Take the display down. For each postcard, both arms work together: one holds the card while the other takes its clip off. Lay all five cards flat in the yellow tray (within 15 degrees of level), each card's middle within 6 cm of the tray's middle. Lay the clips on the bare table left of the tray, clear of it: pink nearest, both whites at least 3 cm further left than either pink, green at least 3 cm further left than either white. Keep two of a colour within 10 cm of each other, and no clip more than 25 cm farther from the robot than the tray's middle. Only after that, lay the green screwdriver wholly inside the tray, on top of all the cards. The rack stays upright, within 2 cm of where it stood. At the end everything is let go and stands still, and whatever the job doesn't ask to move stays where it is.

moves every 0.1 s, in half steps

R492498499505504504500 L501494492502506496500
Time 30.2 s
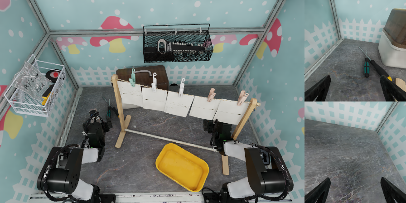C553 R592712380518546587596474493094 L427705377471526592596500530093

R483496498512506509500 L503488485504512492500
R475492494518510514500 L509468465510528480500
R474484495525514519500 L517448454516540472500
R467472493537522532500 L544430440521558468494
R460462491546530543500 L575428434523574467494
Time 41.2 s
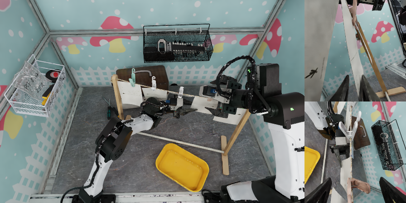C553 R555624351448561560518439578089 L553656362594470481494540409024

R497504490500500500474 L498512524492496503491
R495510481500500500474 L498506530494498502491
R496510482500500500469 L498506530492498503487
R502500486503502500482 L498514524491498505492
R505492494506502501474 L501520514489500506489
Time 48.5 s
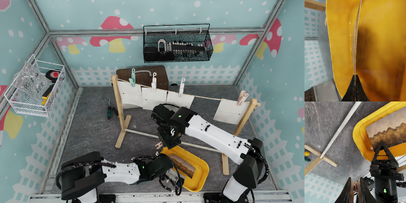C553 R513692335481598505551515415018 L529722323560567544461572443002

R391610509484448480500 L510496500504506495498
R392610472478424484500 L506494498503504498498
R401608438470412491500 L505492496
R428590414460416501500 L505492496
R447574402453424508500 L505494496
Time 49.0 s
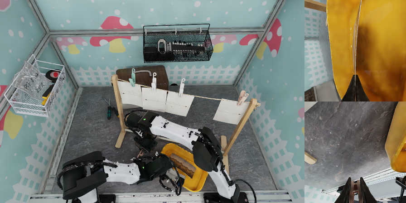C553 R489714330486597481582501443018 L530722323560566545461573444002

R469562415457444510500 L505494496502506499498
R481556426463458508500 L505494496
R493556449475474504500 L505494496502506499498
R501560466486482501500 L505494496
R507560479493490498500 L505494496
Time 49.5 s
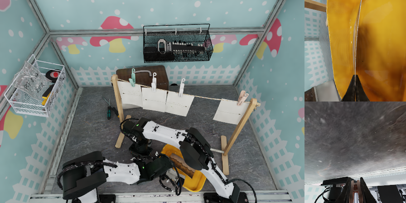C553 R485724321484591461592499461018 L530722323560566545461573444002

R512560483496492495500 L505494496
R512546486498494494500 L505494496
R513534487498496491500 L505494496
R513524487498496491500 L503494498
R515522486497496490500 L503494498
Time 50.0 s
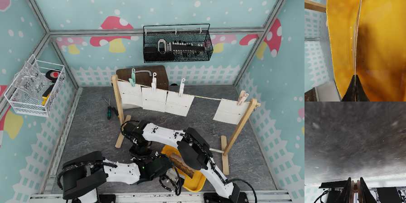C553 R484728321483591461592501462018 L530722323561566545460574445002

R517520486497496490500 L505494496
R517520486497496490500 L503494498
R517518486497496490500 L503496498
R517518486497496490500 L503496498
R517518486497496490500 L505494496
R517518486497496490500 L503496498
R517518486497496490500 L503496498
R516516488497498490500 L503496498
R514512489498498491500 L503496498
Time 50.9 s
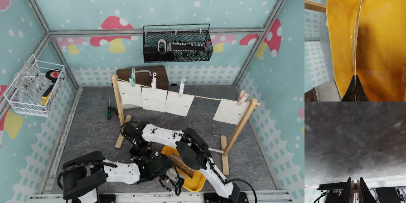C553 R485729320485590460593499463018 L530722323561566545460574446002

R512508493499498493500 L505496496
R512506496 L503496498
R512506496 L503496498
R512506496 L503496498
R512506496 L502494499
R512506496 L502494499
R510504497 L502496499
R510504497 L502494499
R510504497 L502494499
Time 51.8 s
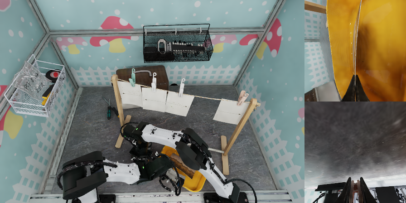C553 R485730319486590459593498464018 L530722323561566544460574445002

R510504500 L502494499
R510504500 L502494499
R507504499 L502494499
R507504499 L502494499500500497514
R508504501 L502494499500500497514
R508504501 L502496499500500497511
R508504501 L503494500
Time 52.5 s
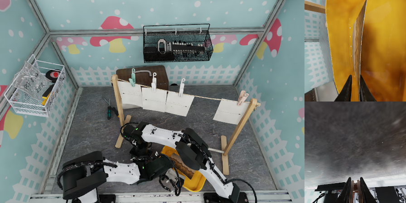C553 R485730319486590459593498464018 L530722322561566544460573445015

R507504499 L503492500
R507504499 L504492499
R507504499 L498484497
R507504499 L492476493
R507504499500500497514 L485464487
R507504499500500497509 L481454482
R506502501500500497518 L476454478
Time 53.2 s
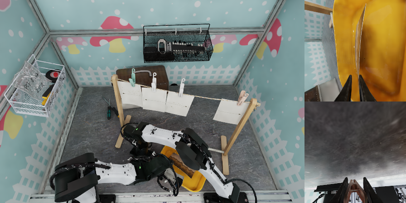C553 R486730319487590459593497464031 L528717322563564544461575446015

R504502502503500498511 L469458476
R504496502503500498516 L466458473503504508500
R504490502502500499510 L465456474507510509500
R502466503503498500508 L464448477514516512500
R501444504505496504500 L464444477519522515500
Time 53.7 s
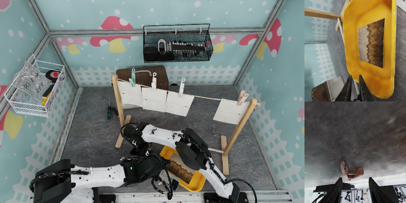C553 R486729318488590458593496464050 L523706318565563543458577451015

R497422512513486520500 L463434473525530519500
R493406521523474536500 L462424471528536519500
R498390530537458557500 L464412470531540517508
R498384540549446576500 L465404469532542515508
R504388545562436589500 L463406468532542515511
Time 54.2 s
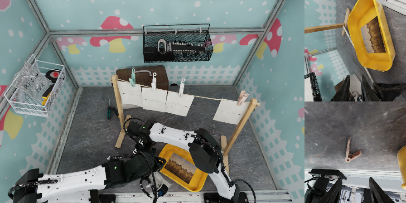C553 R490717318477591466597520486051 L516690313569560541445580476024

R503390553573432597500 L461410467534542517507
R508394552583432600500 L460412468531540514510
R508390549592432601500 L461414472528538513507
R510384548602436601500 L462414474527536512511
R514378550610442602500 L460414478526534510507
